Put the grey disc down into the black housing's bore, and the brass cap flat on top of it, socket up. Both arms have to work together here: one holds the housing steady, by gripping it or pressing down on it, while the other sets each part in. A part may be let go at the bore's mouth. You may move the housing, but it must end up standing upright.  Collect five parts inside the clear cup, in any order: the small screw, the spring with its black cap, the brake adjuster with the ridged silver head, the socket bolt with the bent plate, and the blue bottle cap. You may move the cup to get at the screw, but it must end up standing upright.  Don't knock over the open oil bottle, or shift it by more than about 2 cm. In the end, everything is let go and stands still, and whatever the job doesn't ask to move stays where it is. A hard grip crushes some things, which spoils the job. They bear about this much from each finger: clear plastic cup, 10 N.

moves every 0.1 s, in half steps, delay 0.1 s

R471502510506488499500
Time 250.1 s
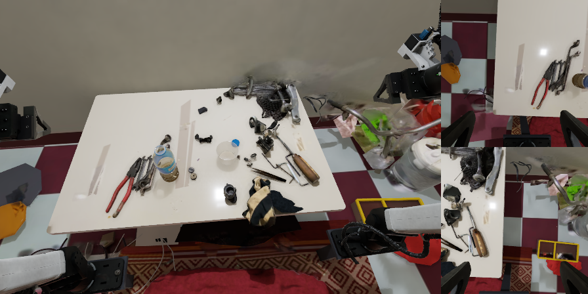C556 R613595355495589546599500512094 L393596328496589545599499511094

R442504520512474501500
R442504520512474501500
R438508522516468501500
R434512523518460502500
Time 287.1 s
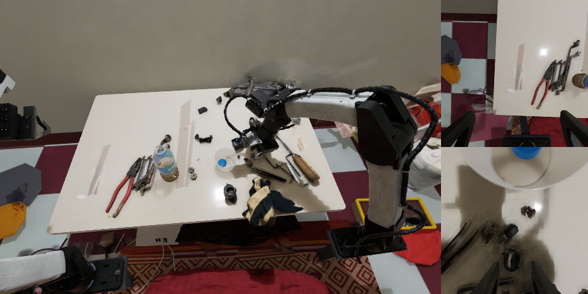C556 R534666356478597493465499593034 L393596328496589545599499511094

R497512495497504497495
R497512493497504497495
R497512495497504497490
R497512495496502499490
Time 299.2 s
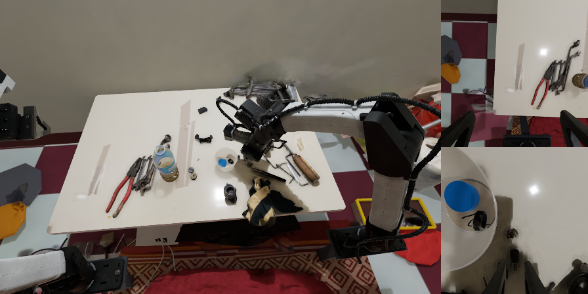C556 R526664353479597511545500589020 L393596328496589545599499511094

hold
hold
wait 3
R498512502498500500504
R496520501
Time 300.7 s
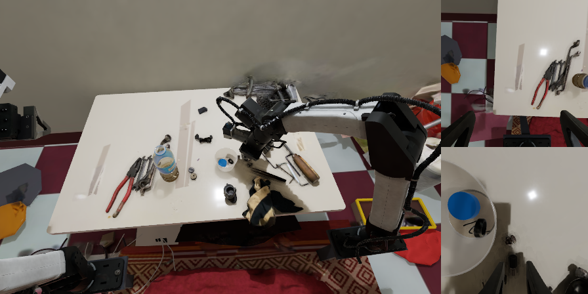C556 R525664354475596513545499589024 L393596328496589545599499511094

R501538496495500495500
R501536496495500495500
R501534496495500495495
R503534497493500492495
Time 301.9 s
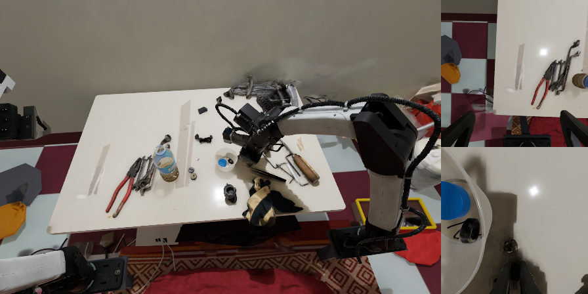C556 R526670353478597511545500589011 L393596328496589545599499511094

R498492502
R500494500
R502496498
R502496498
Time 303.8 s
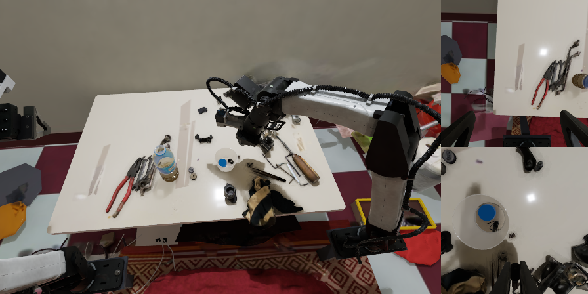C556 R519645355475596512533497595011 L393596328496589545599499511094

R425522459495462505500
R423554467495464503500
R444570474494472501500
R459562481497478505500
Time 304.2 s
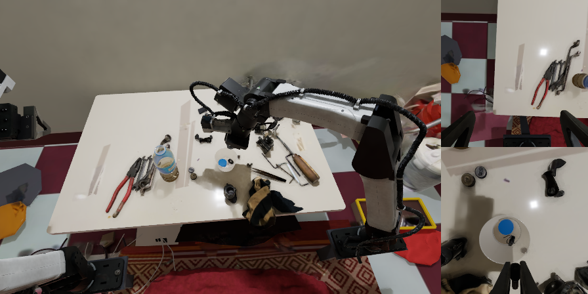C556 R510647350474596507518497598011 L393596328496589545599499511094

R468550489498484508500
R475542491498488508500
R483546486497490505500
R489550483495490503500
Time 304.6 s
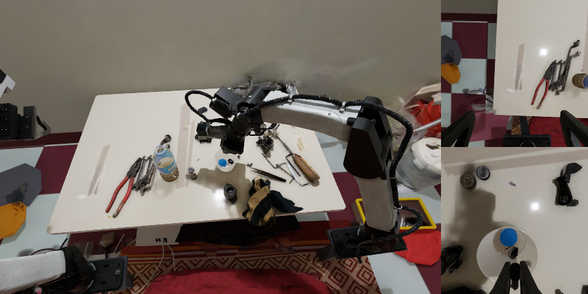C556 R507652350473596507514497599011 L393596328496589545599499511094

R492548482494490501500
R492544482493490503500
R492542482493490503500
R494538482493492503500
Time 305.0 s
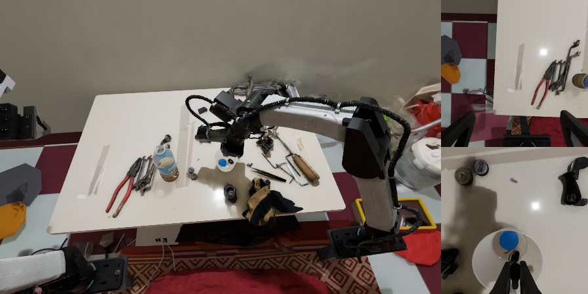C556 R507656350474596506513498599011 L393596328496589545599499511094

R491538484495492503500
R491540486495492503500
R491536486495492503500
R491532486495492503500
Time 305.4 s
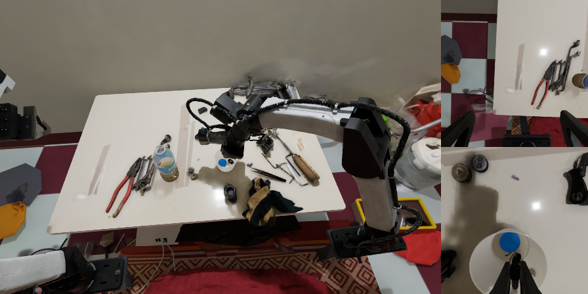C556 R507658350474596505513498599011 L393596328496589545599499511094

R491526486495492503500
R493526484495492503500
R493526484496492501500
R494526482494492501514
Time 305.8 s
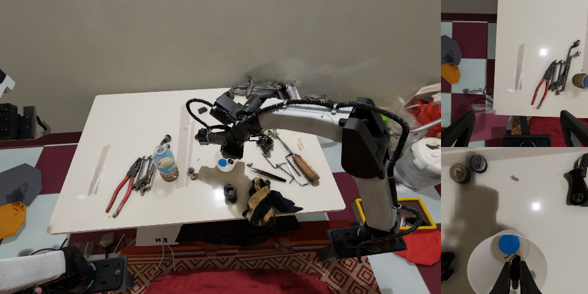C556 R507659350473596506513498599011 L393596328496589545599499511094

R493520486496494501511
R494512489498496502506
R496506491
R497500495
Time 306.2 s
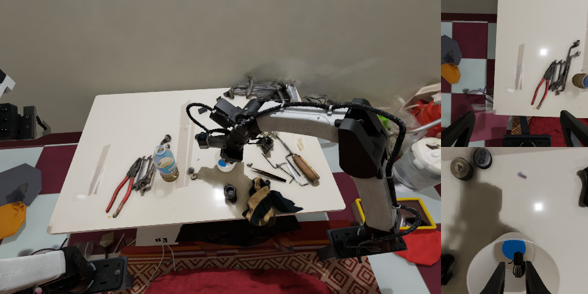C556 R507662348473596503510500599022 L393596328496589545599499511094

hold
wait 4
R507458497498498500500
R512416492496494499500
R507378504502486511500
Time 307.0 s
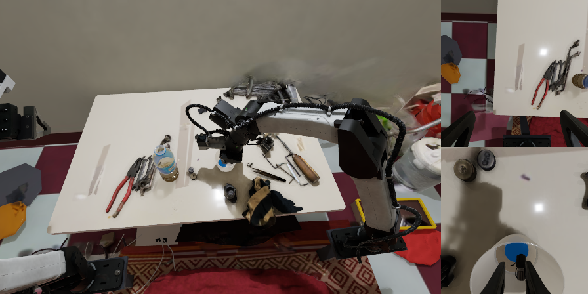C556 R506662348472596503510500600022 L393596328496589545599499511094

R503352517508480522500
R523366534509474533500
R542380550512472539500
R557436549509472535500
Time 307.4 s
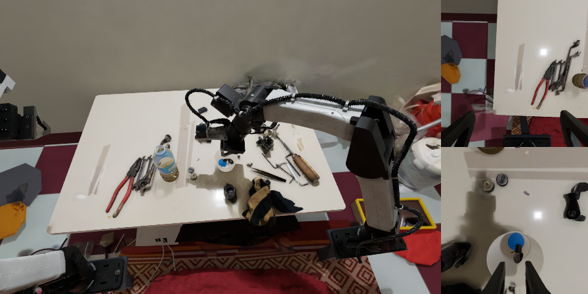C556 R506648349465594500499500600022 L393596328496589545599499511094

R556492536506472530500
R539524521503470525500
R532534515500470527500
R523520517504472529500
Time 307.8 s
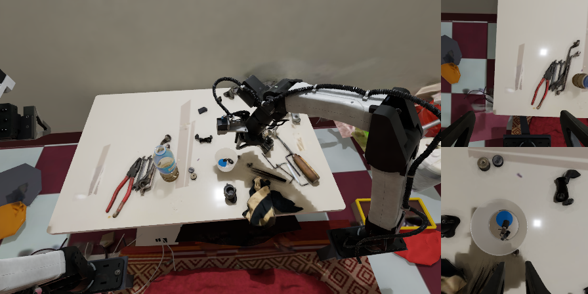C556 R517650354457590495490501600022 L393596328496589545599499511094

R521512519504476529500
R513510517503484523507
R500508510502488519507
R495512505501492513500
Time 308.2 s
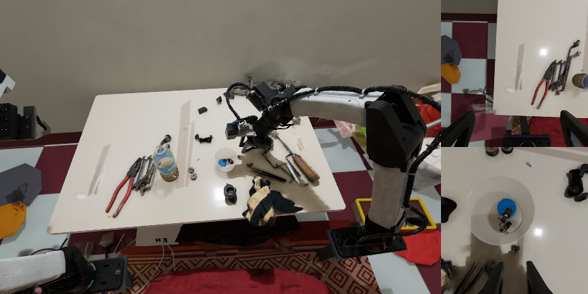C556 R521657355450585488478501598026 L393596328496589545599499511094

R497516503500494510500
R500520502497496505500
R502522502495498503500
R503522503
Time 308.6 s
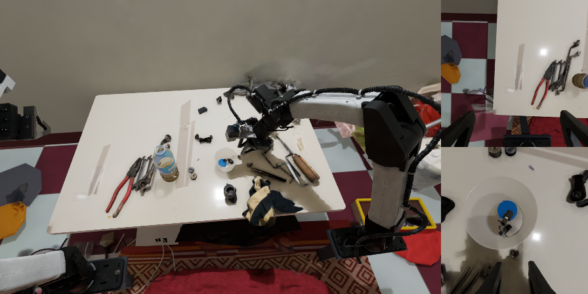C556 R520659355447584487475499597028 L393596328496589545599499511094

R503520503
R505520503
R505516503
R505510503
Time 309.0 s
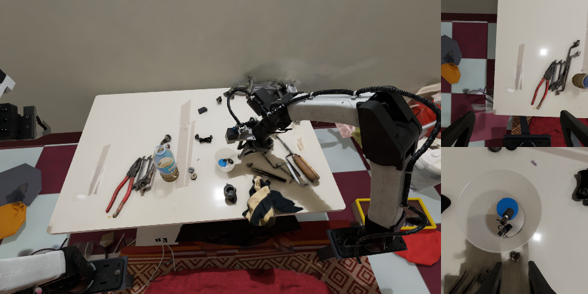C556 R520662355447584486474500597028 L393596328496589545599499511094

R503504503
R503502503
R505504503
R505504503
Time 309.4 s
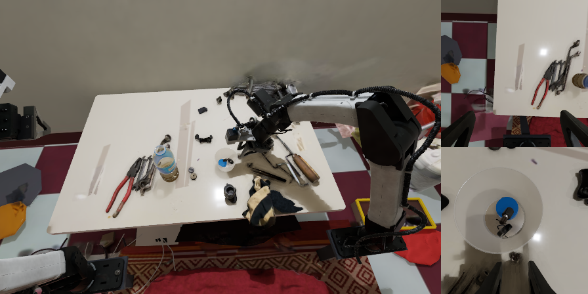C556 R520663355447584486474499597028 L393596328496589545599499511094

R505504503
R505504503
hold
hold
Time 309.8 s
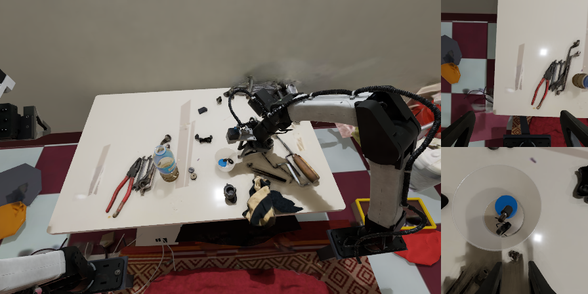C556 R521663355446583486475501597028 L393596328496589545599499511094

hold
hold
R496510499498504500500
R492518498498506500500
R492518498498506500500
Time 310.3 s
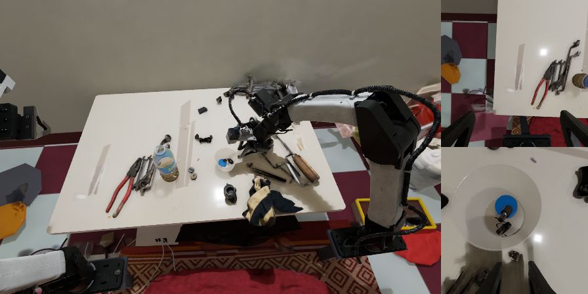C556 R521664355446583485475501597028 L393596328496589545599499511094

R490516498500508500500
R487512501500510500500
R487512501500512500500
R485508501502510500500
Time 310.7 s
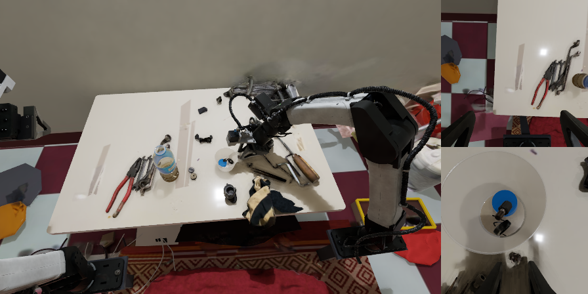C556 R521667355445583486478502597028 L393596328496589545599499511094

R488510499502508500500
R488510499502506498500
R488506499
R490504498
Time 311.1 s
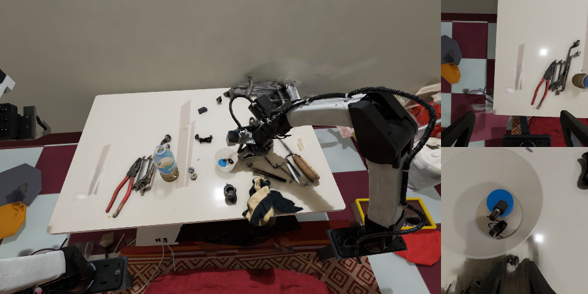C556 R520668356444582488480501598028 L393596328496589545599499511094

R491502496
R493502496
R493502496501502496495
R493502496501502496495
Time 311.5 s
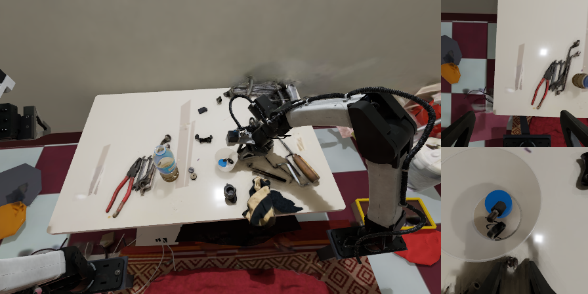C556 R520669356444582488481501598027 L393596328496589545599499511094

R495502497501502496490
R498500502502502498490
R499500504502502498490
R501498506502502498492
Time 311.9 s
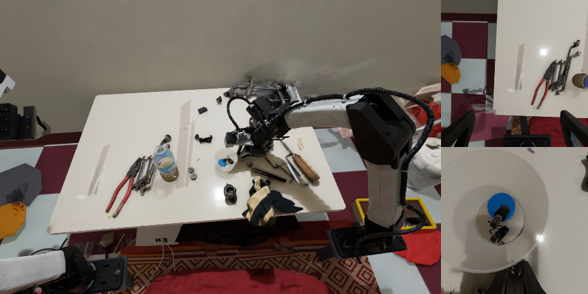C556 R519669355445582488481502598016 L393596328496589545599499511094

R501498504502500500493
R502498502502500500495
R502498502502500500505
R502496502
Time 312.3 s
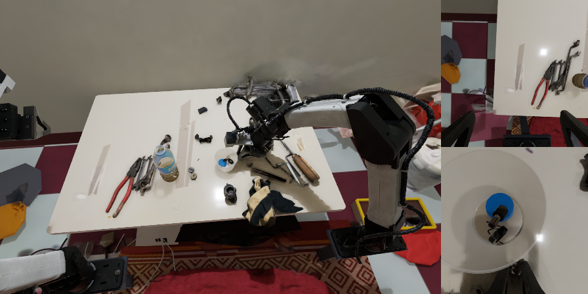C556 R519669355445582488482501598015 L393596328496589545599499511094

R502494502
R502494500
R500494500
R502494500
R502494500
R502494500
R500494500
R502494500
R502494500
R500496500
R500496500
R500496500
R500496500
R502496500
R500496500
R500496500
R500496500
R500496500
R500496500
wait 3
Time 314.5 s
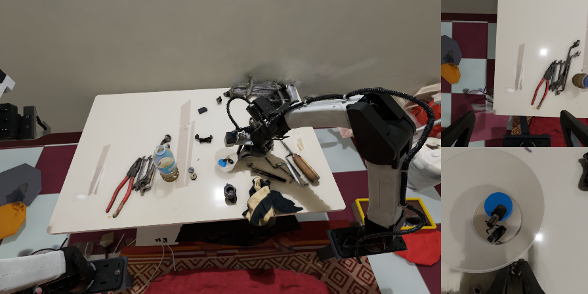C556 R519669355445583489482501598015 L393596328496589545599499511094

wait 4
R512458503499506496500
R526422503498512491500
R528394504499524487500
R521384507501536486500
R513410499500544482500
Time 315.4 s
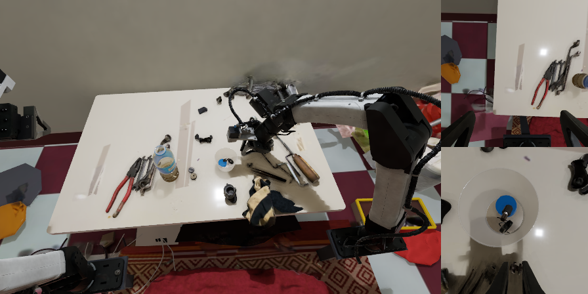C556 R522661354448585490485502599015 L393596328496589545599499511094

R509442488495548476500
R483462476493548474500
R460466475495550474500
R441480481498550479500
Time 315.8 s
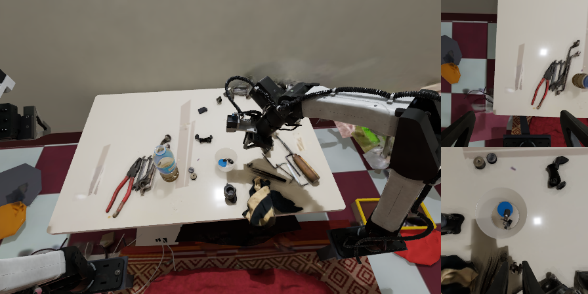C556 R522646352456590502507501600015 L393596328496589545599499511094

R430504485498550481500
R431546496496546481500
R438576503492540480500
R459574510493532484500
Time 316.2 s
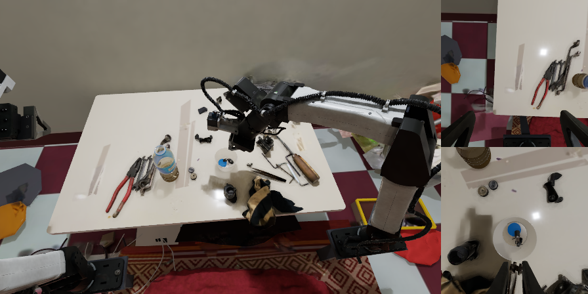C556 R509642347461592510524500597015 L393596328496589545599499511094

R477570513496524489500
R484562517500518492500
R483564515501512494500
R481564514501508496500
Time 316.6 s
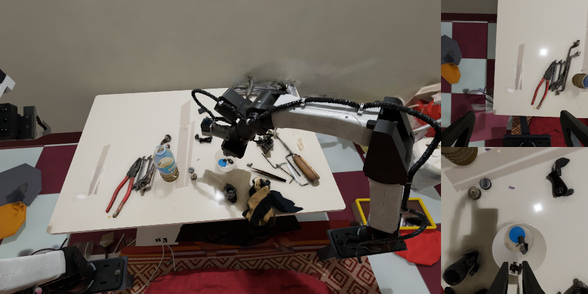C556 R507648346467594510533501594015 L393596328496589545599499511094

R483562511501506496500
R488562508501504496500
R492564507501504494500
R493566505501502494500
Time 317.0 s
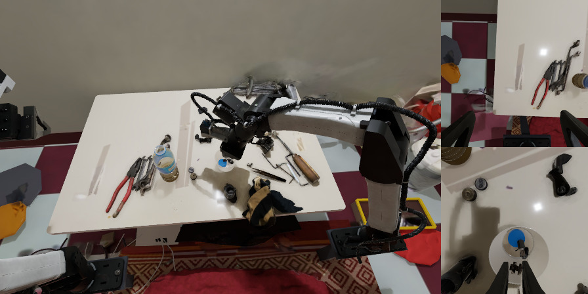C556 R507651347468594511535501594015 L393596328496589545599499511094

R492564507501502494500
R491562506
R490562508
R490558508
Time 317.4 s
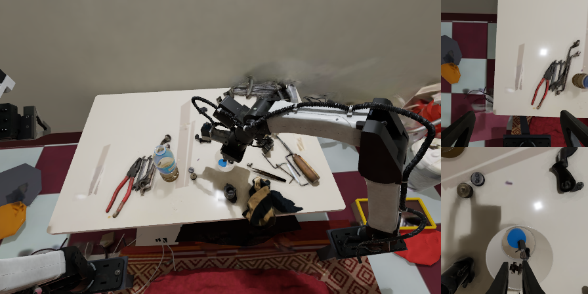C556 R507654347469594511535501594015 L393596328496589545599499511094

R490552508
R488548508
R491546506
R491546506501502496514
